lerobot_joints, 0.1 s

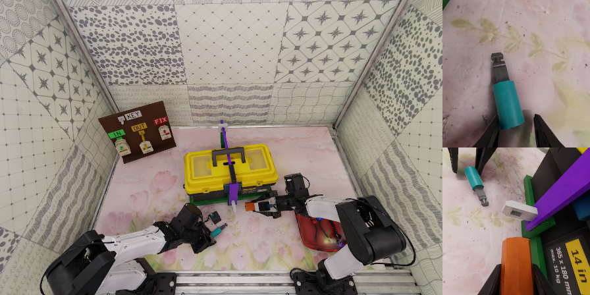R joints 16 92 33 5 -52 -77, 259 -91 57, 13 85 -50, 90 11 42, 34. L joints -43 72 20 -6 18 11, 147 86 17, 13 -59 -80, -87 -45 19, 37. Camera -107 29 895, 62 2 -78, 0 -100 -2
{"right_j1.pos": 16.0, "right_j2.pos": 91.7, "right_j3.pos": 32.5, "right_j4.pos": 5.0, "right_j5.pos": -51.7, "right_j6.pos": -77.3, "right_grip.pos": 37, "left_j1.pos": -43.2, "left_j2.pos": 71.9, "left_j3.pos": 19.5, "left_j4.pos": -5.5, "left_j5.pos": 18.3, "left_j6.pos": 10.8, "left_grip.pos": 40}

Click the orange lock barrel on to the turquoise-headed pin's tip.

{"right_j1.pos": 16.0, "right_j2.pos": 91.7, "right_j3.pos": 32.5, "right_j4.pos": 5.0, "right_j5.pos": -51.7, "right_j6.pos": -77.3, "right_grip.pos": 0, "left_j1.pos": -49.1, "left_j2.pos": 65.9, "left_j3.pos": 14.9, "left_j4.pos": 4.3, "left_j5.pos": 5.2, "left_j6.pos": 13.3, "left_grip.pos": 41}
